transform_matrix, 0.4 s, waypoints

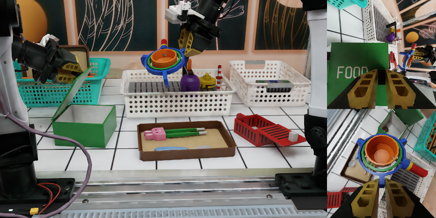R 275 -43 220, -2 47 -88, 85 47 23, 9. L 256 232 174, 41 -77 -48, -8 -56 83, 12. Camera -572 51 403, 93 -4 -37, -4 -100 0
right matrix: -0.524 0.851 -0.022 0.275 0.745 0.471 0.472 -0.043 0.413 0.231 -0.881 0.220; gripper: 0.009
left matrix: 0.909 -0.080 0.408 0.256 0.299 -0.557 -0.775 0.232 0.289 0.827 -0.483 0.174; gripper: 0.012

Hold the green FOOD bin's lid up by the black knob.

right matrix: -0.524 0.851 -0.023 0.275 0.744 0.471 0.474 -0.042 0.414 0.231 -0.880 0.220; gripper: 0.000
left matrix: 0.897 -0.070 0.436 0.258 0.280 -0.673 -0.684 0.217 0.341 0.736 -0.584 0.165; gripper: 0.006
